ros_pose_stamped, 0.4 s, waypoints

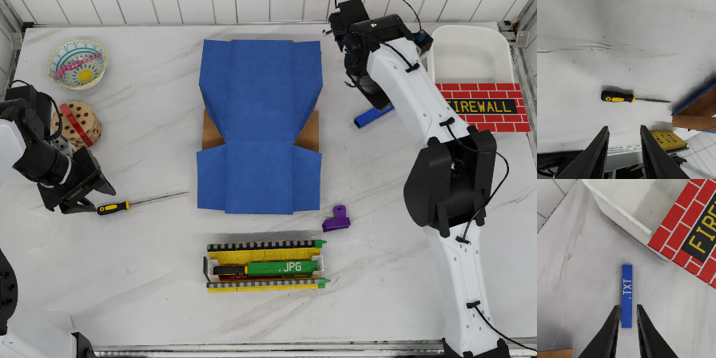R 516 -225 78, 26 -42 -87, -84 -54 1, 24. L 299 304 74, -4 -33 -94, 56 -79 25, 41. Camera -7 6 846, 40 0 -91, -1 -100 0
right_pose: {position: {x: 0.5157, y: -0.2254, z: 0.0779}, orientation: {x: 0.848, y: -0.464, z: 0.222, w: 0.128}}
right_gripper: {position: 0.0245}
left_pose: {position: {x: 0.2986, y: 0.3041, z: 0.0742}, orientation: {x: 0.943, y: 0.285, z: -0.071, w: 0.155}}
left_gripper: {position: 0.0410}

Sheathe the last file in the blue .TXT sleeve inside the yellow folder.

right_pose: {position: {x: 0.5157, y: -0.2253, z: 0.0780}, orientation: {x: 0.848, y: -0.464, z: 0.222, w: 0.127}}
right_gripper: {position: 0.0250}
left_pose: {position: {x: 0.3018, y: 0.3062, z: 0.0761}, orientation: {x: 0.961, y: -0.064, z: 0.026, w: 0.267}}
left_gripper: {position: 0.0419}
